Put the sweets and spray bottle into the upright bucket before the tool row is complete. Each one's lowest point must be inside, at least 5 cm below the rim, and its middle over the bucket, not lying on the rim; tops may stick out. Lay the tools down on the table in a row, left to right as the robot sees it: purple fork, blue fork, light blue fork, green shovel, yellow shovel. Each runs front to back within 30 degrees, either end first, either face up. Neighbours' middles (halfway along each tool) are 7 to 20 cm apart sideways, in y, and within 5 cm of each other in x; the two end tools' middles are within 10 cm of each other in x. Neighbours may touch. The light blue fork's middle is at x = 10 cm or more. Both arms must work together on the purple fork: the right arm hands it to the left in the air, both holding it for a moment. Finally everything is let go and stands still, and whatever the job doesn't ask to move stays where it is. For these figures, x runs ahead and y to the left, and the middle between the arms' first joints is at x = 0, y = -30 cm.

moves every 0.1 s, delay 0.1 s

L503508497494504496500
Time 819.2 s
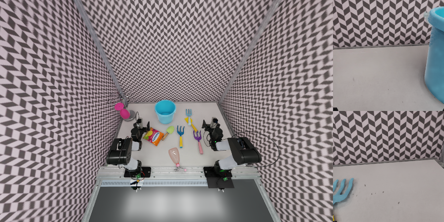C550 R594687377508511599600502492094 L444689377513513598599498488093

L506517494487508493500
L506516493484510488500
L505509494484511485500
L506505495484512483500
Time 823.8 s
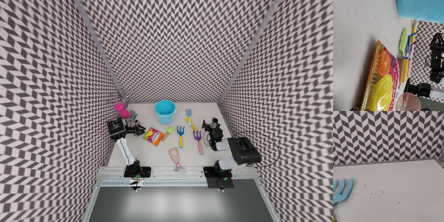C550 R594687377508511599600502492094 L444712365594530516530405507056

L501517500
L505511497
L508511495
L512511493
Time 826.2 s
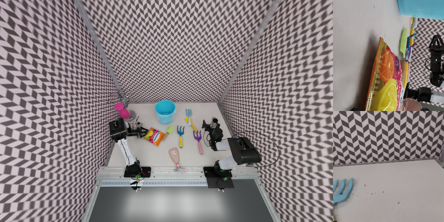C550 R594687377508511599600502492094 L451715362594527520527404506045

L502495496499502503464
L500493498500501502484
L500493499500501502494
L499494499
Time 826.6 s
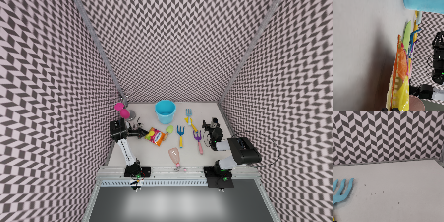C550 R594687377508511599600502492094 L452715361594529517528404508005

L499495500502501503500
L498497500503501504500
L498490500505502509500
L497485501507502514498
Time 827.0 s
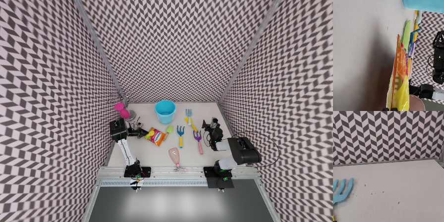C550 R594687377508511599600502492094 L452714361594530517529405507003

L497475501509501519498
L497468503511500522498
L496460503511498521498
L496456504511496520498
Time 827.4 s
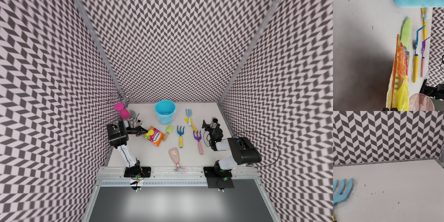C550 R594687377508511599600502492094 L451705360587546519547412496003

L496452504511494519498
L496450503511494519498
L496448504513493519498
L494446506514493519498
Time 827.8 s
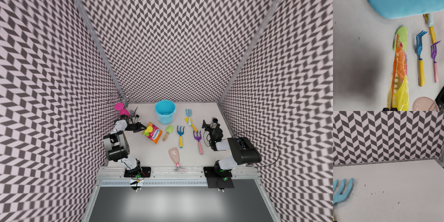C550 R594687377508511599600502492094 L451689360575560529565426486003

L493442509516493519498
L493438510517494519498
L497439507518493520498
L500440503518493521498
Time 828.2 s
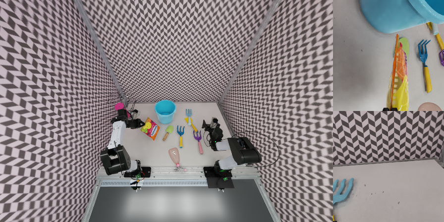C550 R594687377508511599600502492094 L451671360560568542579443479003

L506441498518493520498
L509439496519493520498
L509439495520491520498
L507439495521490521498
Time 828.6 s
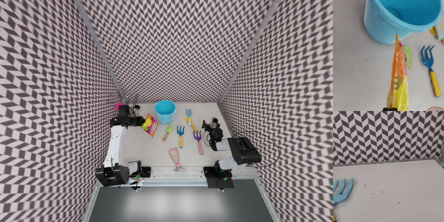C550 R594687377508511599600502492094 L456654356545571554589464472003

L504438496522488522498
L501437498522487522498
L501435502524486520498
L501433506525485518498
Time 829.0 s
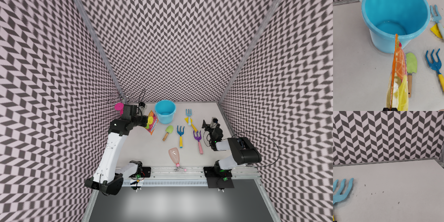C550 R594687377508511599600502492094 L464638350530569566594490467003

L506443520523487511498
L510453533520489505498
L511465539516490501498
L515469546515493497498
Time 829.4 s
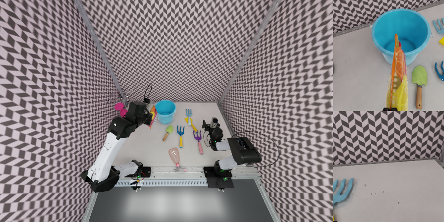C550 R594687377508511599600502492094 L469626351519562576595509470003

L519468550516496494498
L521467554517497492498
L517467546516498492498
L517468547516498492498
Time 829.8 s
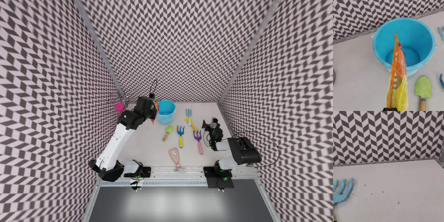C550 R594687377508511599600502492094 L474627361516561578595510472003

L517468549516499492498
L520468555516499493498
L517470545515499494498
L517471544514500494498
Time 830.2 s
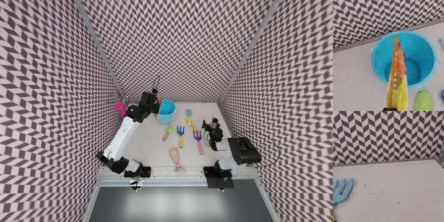C550 R594687377508511599600502492094 L478627372516558580596510474003

L515471542514500494498
L515468545515499493498
L515472543514499494499
L512474534513499495499
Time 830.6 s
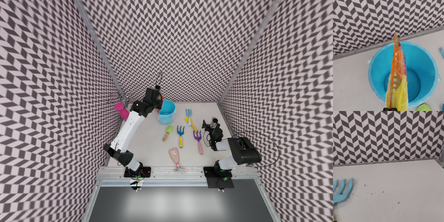C550 R594687377508511599600502492094 L482627382516557581596509474003

L510473530513500495499
L508472527513499495499
L507471527513499495499
L507473527513499495499
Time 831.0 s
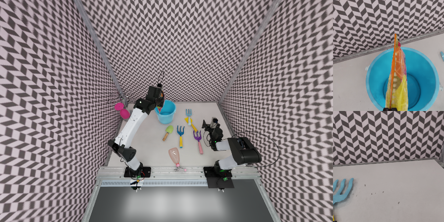C550 R594687377508511599600502492094 L484627386516556581596510474003

L507475526512499495499
L507475526512499495499
L507474526512499495499
L506474524512499495499
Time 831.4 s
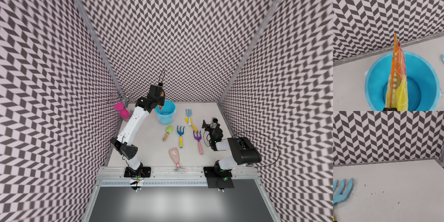C550 R594687377508511599600502492094 L486627390516556581596510474003

L505474521512499495499
L504475518512500495499
L503474517512500495499
L503474517512499495499
